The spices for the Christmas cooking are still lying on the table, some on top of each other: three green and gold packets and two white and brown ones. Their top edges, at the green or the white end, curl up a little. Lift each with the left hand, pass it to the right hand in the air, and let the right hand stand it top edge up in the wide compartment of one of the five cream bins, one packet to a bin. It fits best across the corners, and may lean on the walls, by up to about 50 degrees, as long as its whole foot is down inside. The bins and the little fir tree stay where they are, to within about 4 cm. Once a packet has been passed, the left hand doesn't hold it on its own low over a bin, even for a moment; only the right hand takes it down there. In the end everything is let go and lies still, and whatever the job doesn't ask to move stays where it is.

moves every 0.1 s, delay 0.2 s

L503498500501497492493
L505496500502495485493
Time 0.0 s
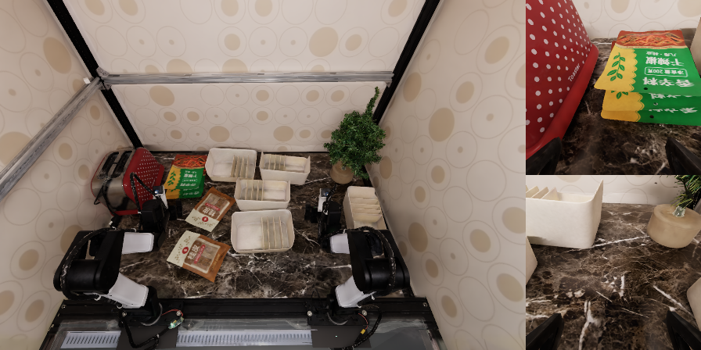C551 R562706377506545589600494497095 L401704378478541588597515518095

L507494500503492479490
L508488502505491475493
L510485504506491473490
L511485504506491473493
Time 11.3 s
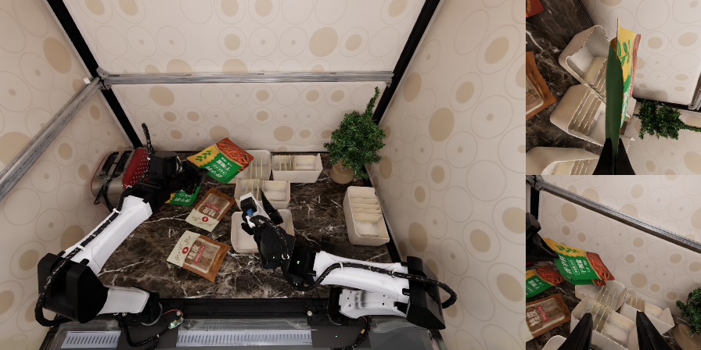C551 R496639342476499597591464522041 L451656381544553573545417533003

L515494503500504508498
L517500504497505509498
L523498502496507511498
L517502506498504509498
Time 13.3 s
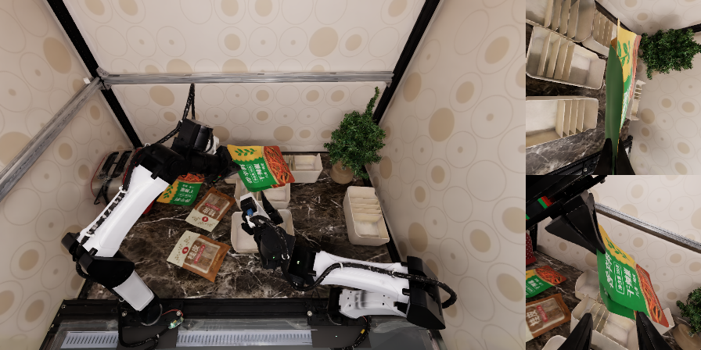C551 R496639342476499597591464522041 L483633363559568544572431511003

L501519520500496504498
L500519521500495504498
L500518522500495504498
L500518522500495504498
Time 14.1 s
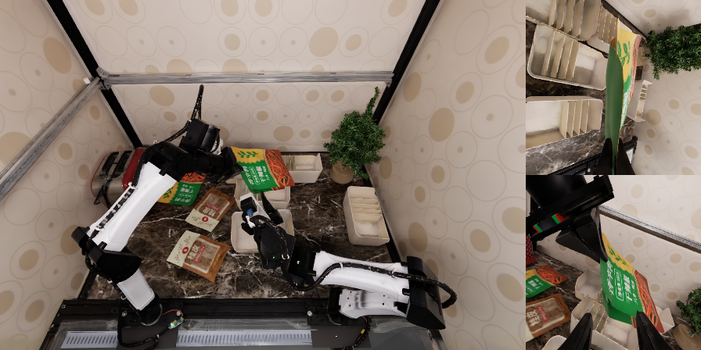C551 R496639342476499597591464522041 L485637366555572542575435513003

L499498503
L498500501
L498501499
L498502499
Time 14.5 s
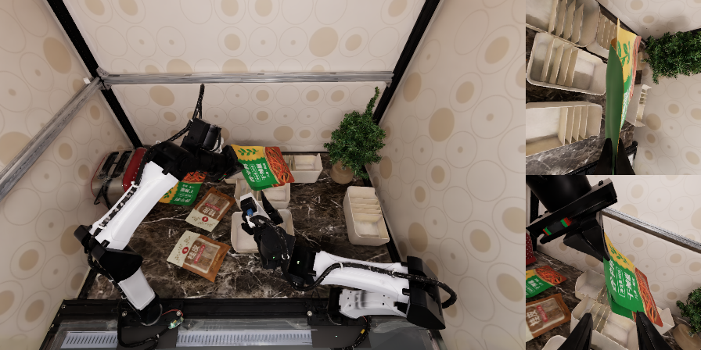C551 R496639342476499597591464522041 L485637368555570545574434512003

L499501498
L499500498
L499500498
L499500498
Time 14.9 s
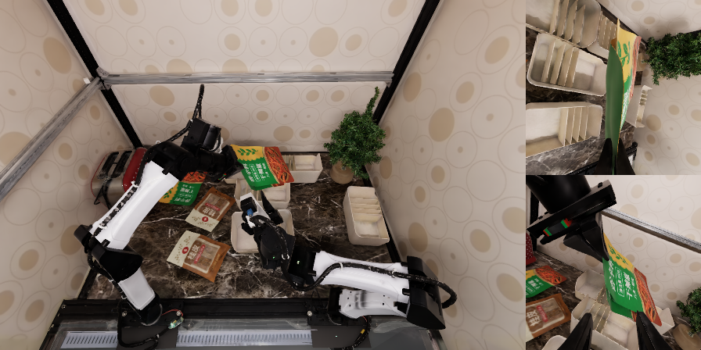C551 R496639342476499597591464522041 L484637368554571545574434513003

L500499498
L500499498
L500499498
R503507512496502501500 L486501503501496497498
R505515524493504502500 L471502508501492494498
R507521534489505503500 L459502512502488492498
R504520524491502502500 L468492511505489492498
R502521523490501503500 L473484512508490490498
R502522525489501503500 L474482514509490489498
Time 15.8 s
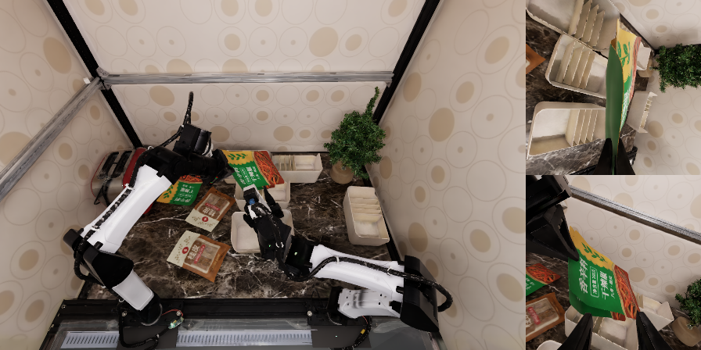C551 R499642350482504598593467518041 L474644370551572547572434524003

R503525532487503504500 L469486515508489488498
R503521524490502503500 L475488513507491491498
R503522522489502503500 L473489514507490491498
R504523525489502503500 L473489514507490490498
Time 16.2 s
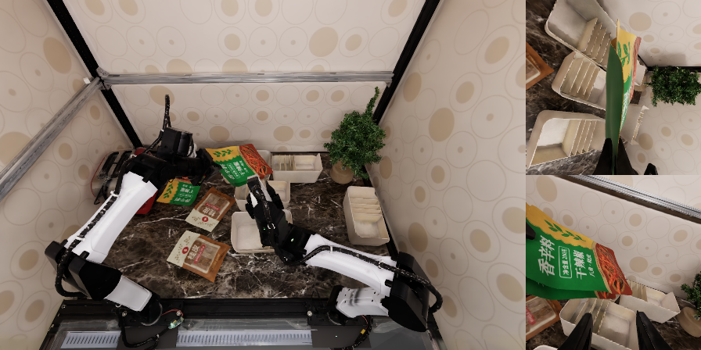C551 R500647359485513598594472518041 L464643374550567555563428530003

R505524532488503504500 L467490515507489489498
R504521524490502503500 L474488513507491491498
R503522522489502503500 L474486514508491491498
R503521524489502503500 L474486514509491490498
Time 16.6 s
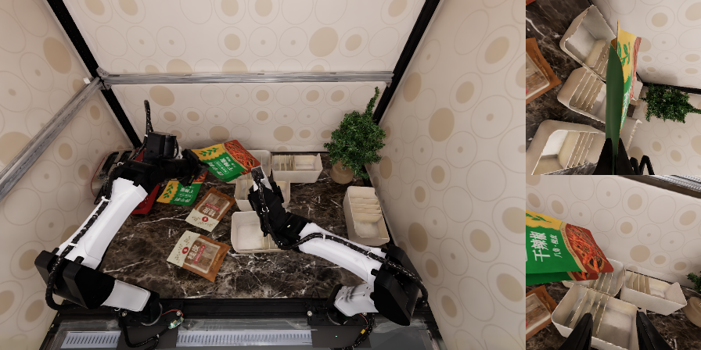C551 R502653368489523597596476516041 L452645377546563562554424537003

R504523531488503504500 L469488515509490489498
R505521523490503503500 L475487512508492491498
R504523523489503503500 L475488514509491492498
R504524526488503503500 L476490514509490492498
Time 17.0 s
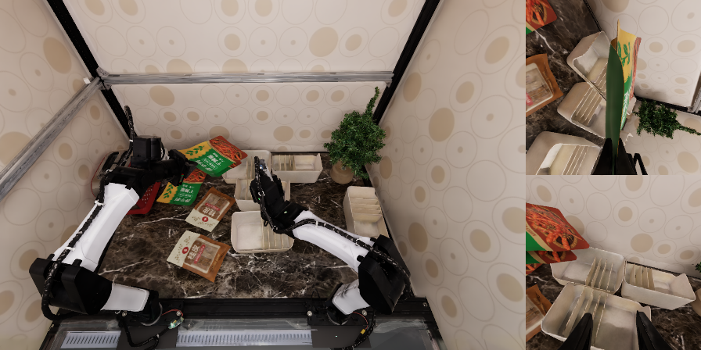C551 R504659377492532594597481514041 L441647381542559569543420542003

R505525532487504504500 L473493515509489491498
R509530535486505503500 L469498517509487492498
R508532533485504503500 L470502518509486493498
R506531531485504504500 L474504518510486494498
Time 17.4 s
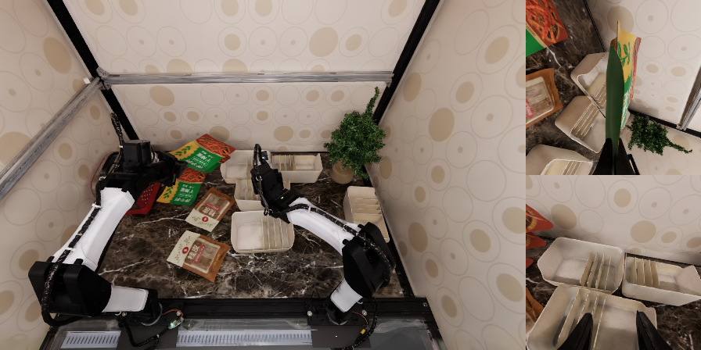C551 R505664387495542591598486511041 L431650385536556575532417546003

R506531531484504504500 L477507518510485495498
R507531531484504504500 L478510519511484497498
R507532530484504503500 L478510519511483498498
R508533528484504503500 L480513520511483499498
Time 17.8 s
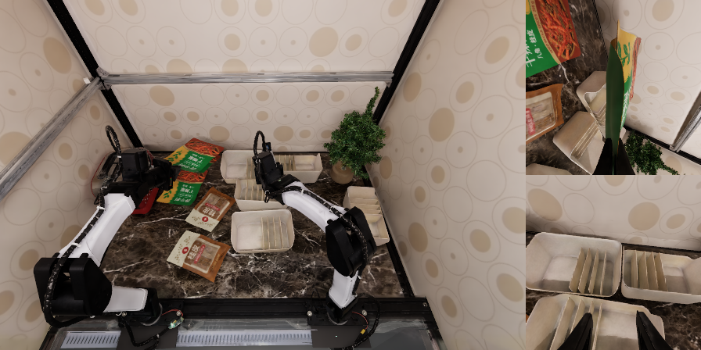C551 R508672400498553585599492507041 L423660388528554579521416550003

R508534525484504502500 L481517521510482500498
R507533524485504502500 L483522523510482500498
R506528515488503501500 L487516521508486501498
R505527512489502501500 L489519519508486501498
